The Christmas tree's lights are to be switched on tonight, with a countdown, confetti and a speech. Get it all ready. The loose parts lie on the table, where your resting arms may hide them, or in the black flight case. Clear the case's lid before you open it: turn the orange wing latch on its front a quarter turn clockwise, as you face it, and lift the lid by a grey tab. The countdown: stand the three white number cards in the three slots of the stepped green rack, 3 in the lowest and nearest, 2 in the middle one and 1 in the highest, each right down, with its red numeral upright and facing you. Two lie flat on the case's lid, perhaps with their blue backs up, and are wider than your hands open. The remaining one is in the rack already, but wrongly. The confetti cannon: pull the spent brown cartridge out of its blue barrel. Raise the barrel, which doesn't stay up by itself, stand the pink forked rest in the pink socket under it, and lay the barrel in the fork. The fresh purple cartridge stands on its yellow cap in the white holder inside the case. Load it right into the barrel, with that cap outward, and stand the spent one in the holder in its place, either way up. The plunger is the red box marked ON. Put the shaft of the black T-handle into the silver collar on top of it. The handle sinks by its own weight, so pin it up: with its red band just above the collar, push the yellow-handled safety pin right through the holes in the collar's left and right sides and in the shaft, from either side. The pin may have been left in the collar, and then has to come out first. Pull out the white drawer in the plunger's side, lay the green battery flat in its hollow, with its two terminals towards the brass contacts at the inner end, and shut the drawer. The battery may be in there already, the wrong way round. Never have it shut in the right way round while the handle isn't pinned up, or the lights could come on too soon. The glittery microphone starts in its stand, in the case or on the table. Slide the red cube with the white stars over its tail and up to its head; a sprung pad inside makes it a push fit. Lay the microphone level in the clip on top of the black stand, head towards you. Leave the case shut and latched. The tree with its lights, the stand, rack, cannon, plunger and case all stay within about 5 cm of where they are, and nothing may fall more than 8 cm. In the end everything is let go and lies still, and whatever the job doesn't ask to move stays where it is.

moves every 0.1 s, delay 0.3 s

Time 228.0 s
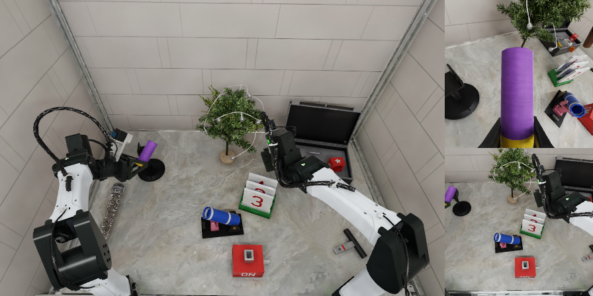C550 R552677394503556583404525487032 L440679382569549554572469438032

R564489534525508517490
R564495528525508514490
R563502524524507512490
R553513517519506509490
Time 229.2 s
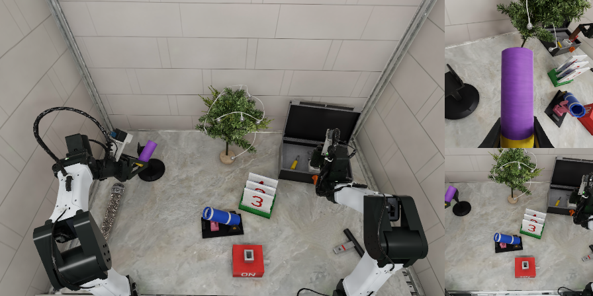C550 R598693411519527594402502519032 L440679382569549554572469438032

R504510496
R504509496
R505506496
R505503496
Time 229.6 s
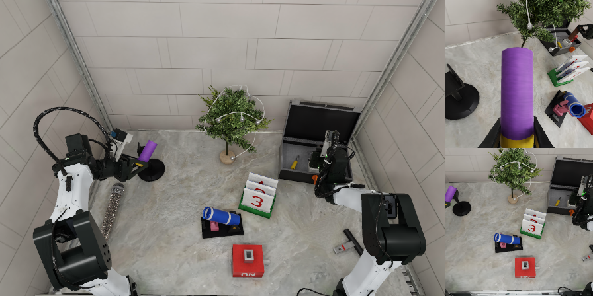C550 R598694411518527595402501519032 L440679382569549554572469438032

R504502496
R505502496
R505503495
R504502496
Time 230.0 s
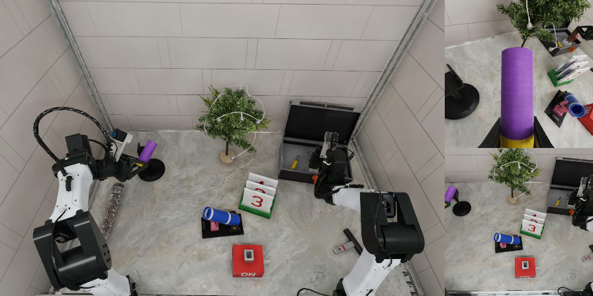C550 R598696411518527595402501518032 L440679382569549554572469438032

R502499498
R500497500
R499496500
R500498500
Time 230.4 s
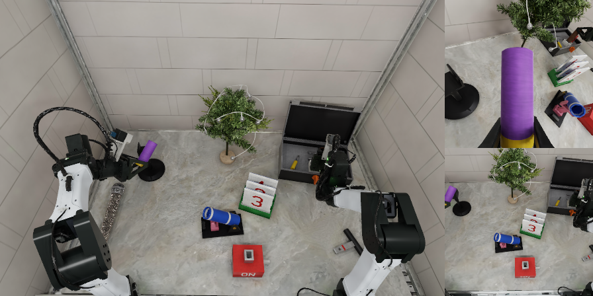C550 R599697410517527595402500518032 L440679382569549554572469438032

hold
hold
R501499498
R502499498500502500490
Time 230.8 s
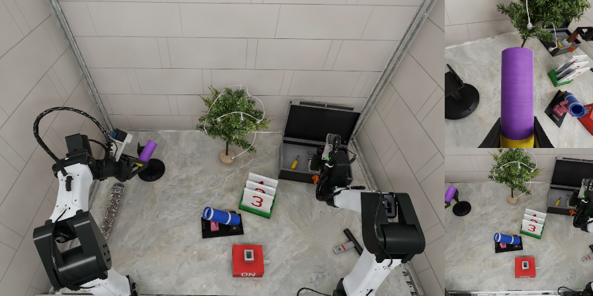C550 R599697410517526595402500517032 L440679382569549554572469438032

R502499498
R501496499
R501497499
R501499499
R501500499
R501501500
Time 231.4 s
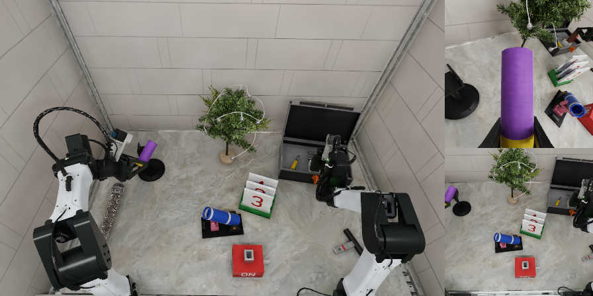C550 R599698410517527595402499517032 L440679382569549554572469438032

R501501500
R501502500
R501504500
R501505501
R501506501
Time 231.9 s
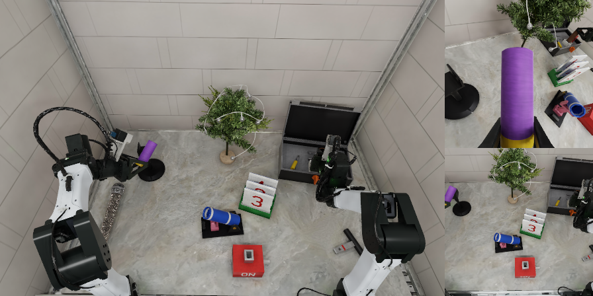C550 R599697410517526595402499517032 L440679382569549554572469438032

R501507501
R501509501
R501511501
R501515500
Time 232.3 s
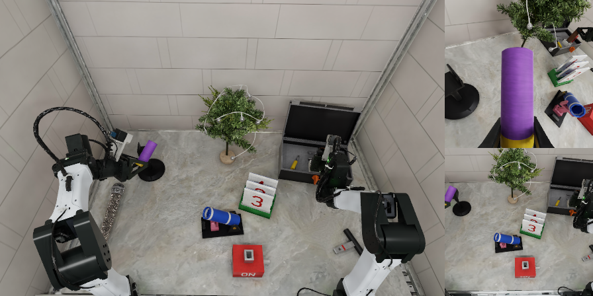C550 R599697410517525595402499517032 L440679382569549554572469438032

R501517500
R501515500
R501511500
R501509500
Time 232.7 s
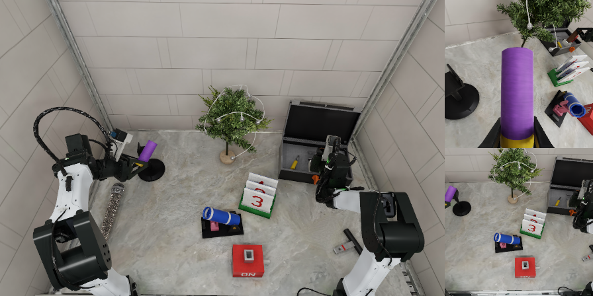C550 R599699410517525595402499517032 L440679382569549554572469438032

R500509501
R500509501
R500509501
R500507500
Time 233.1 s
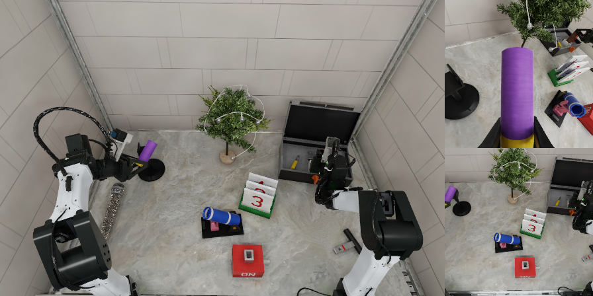C550 R599699409517524595402499518032 L440679382569549554572469438032

R500503500
hold
hold
hold
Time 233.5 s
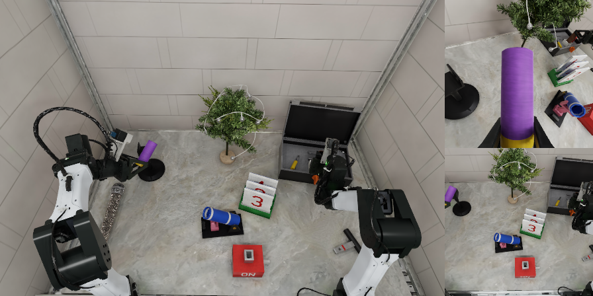C550 R599701410518526595402499519032 L440679382569549554572469438032

R501502501
R501504501501500499490
R501507501
R500509500
R499509500
R499508500
R500507500
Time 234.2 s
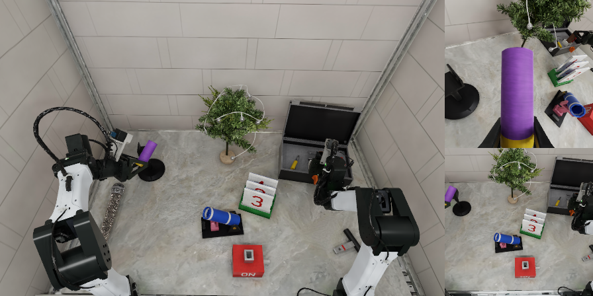C550 R599704410518526595402499519032 L440679382569549554572469438032

R501508500
R500509500501500499490
R500509500
R500509500
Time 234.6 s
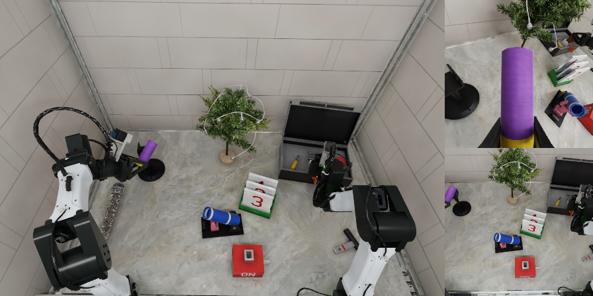C550 R599706410518525595402499519032 L440679382569549554572469438032

R500508500
R500508500502499499490
R500509500
R500510500
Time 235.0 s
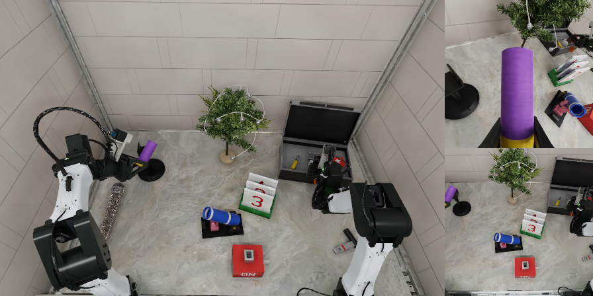C550 R599710410518525595402499519032 L440679382569549554572469438032

R499510500500499499490
R499505500
R499502500
hold
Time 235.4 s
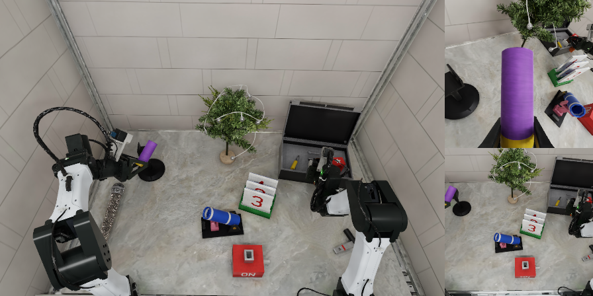C550 R599714410518525595402499519032 L440679382569549554572469438032

hold
hold
hold
R499500500500499499517
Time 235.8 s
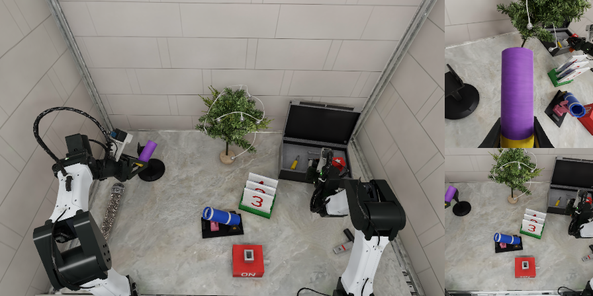C550 R599714410518525595402499519032 L440679382569549554572469438032

R499501500500499499517
R499501500500499499514
R499502500
R499502500
R499501500
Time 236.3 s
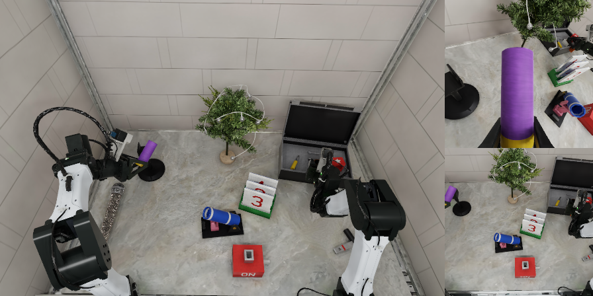C550 R599714410518524595402500518047 L440679382569549554572469438032

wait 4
R497498488 L509512496496503507490
R495495477 L518523491491506514490
R494490472 L533533481486513524490
R495484473 L545539472483520531490
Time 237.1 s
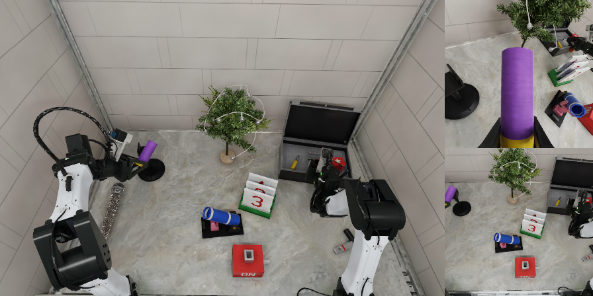C550 R599715409518525595402500518047 L439679382568550554572469438032

R495482485 L543537463483524536490
R497483495504501501500 L535536457484526538490
R498484501504501501500 L521530452485528539490
R499485501504501501500 L512524449487529540490
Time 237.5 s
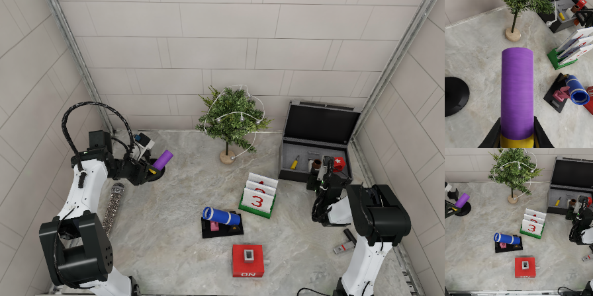C550 R598716400517528595402501517047 L454688376561571535565480427032

R499485501504501501500 L503516449489530540490
R499485501504501501500 L497512449489531539490
R499487501503501501500 L495506457492529536490
R499490501 L495502465495527532490
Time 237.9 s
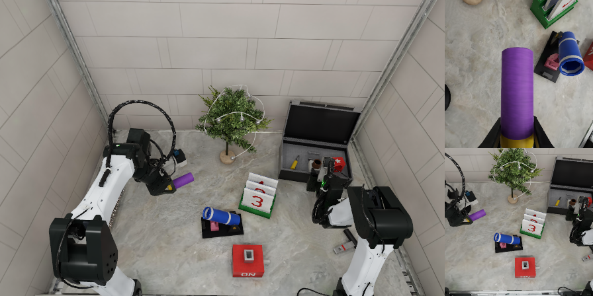C550 R598715400517527595402501517047 L464694363538592513545494411032

R500496500 L504507475496521524490
L511512482496515517490
R501502500 L512515490496508511490
R500502500 L510518494495503508490
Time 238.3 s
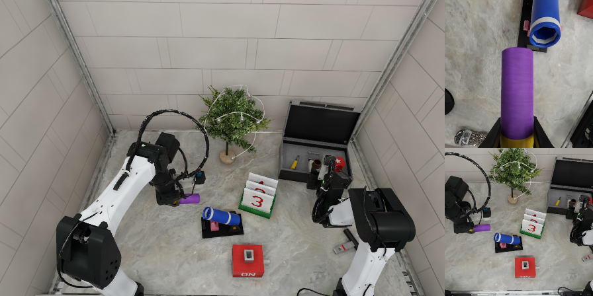C550 R597711400517524596402500518047 L467694353512599505517503402032

L506517496495501506490
L504516496496500505490
L502513495496500504490
L500511495496499504490
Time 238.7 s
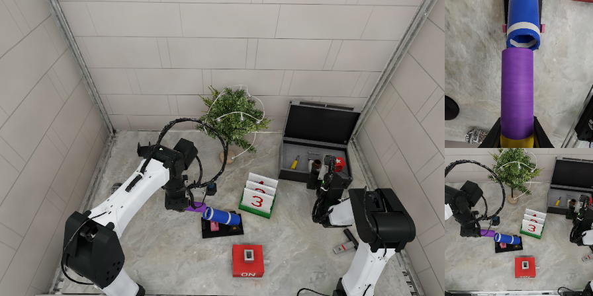C550 R597712400518525595402499518047 L472697351505600503508503400032

L498511494495499504490
L497511493495499504490
L497511493495499504490
L497511493495499504490
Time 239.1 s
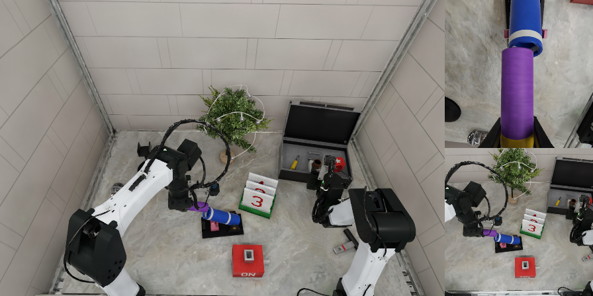C550 R597712400518525595402500518047 L473697352506600505508504400032

L498509494495500503490
L498506495497500502490
L498502496
L498500496
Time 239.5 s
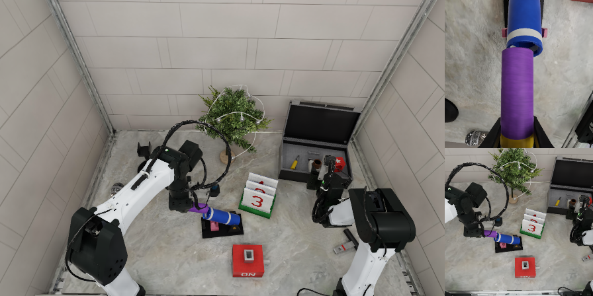C550 R597712400518525595402500518047 L473699351504600502509502400032

L499499497
L499499498
hold
hold
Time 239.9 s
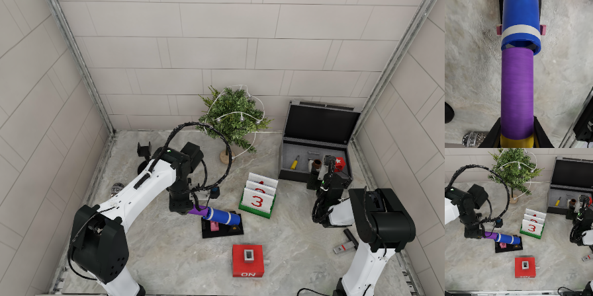C550 R597712400518525595402500518047 L472700351502600501509500400032

L500498500
L500498500
L500498500
L500498500
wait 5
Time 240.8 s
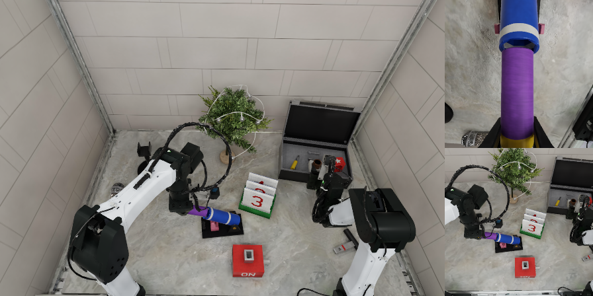C550 R597712400518525595402499518047 L472700350502600500509500400032

hold
L500501499499499501490
L500501497498498501490
L500501498
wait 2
L502501501
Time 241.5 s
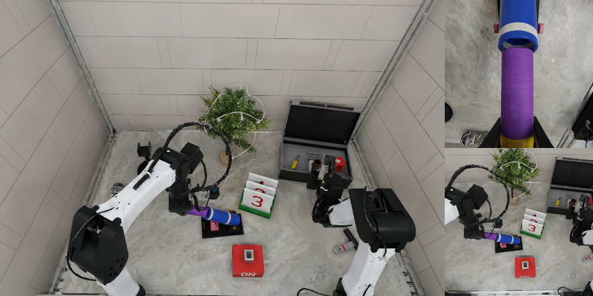C550 R597712400518525595402499518047 L472700350502600500510500400032

L503502502
L505504503
L505505503
L505506503
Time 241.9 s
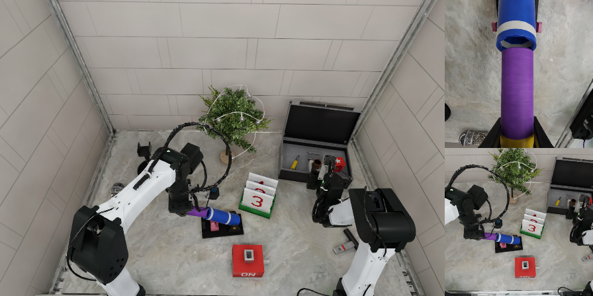C550 R597712400518525595402499518047 L472700349502600499510499401032

L504506504
L504507504
L503508505
L503509505
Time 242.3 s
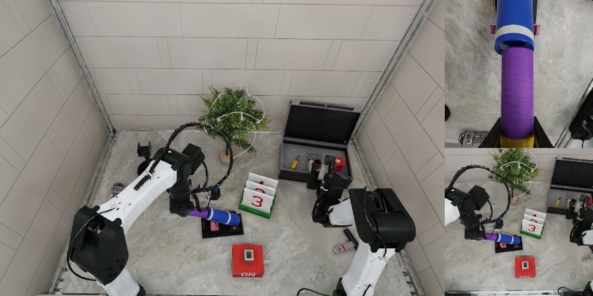C550 R597712400518525595402499518047 L473700349502600499510499401032

L502509504
L501510504
L501510503
L502510504
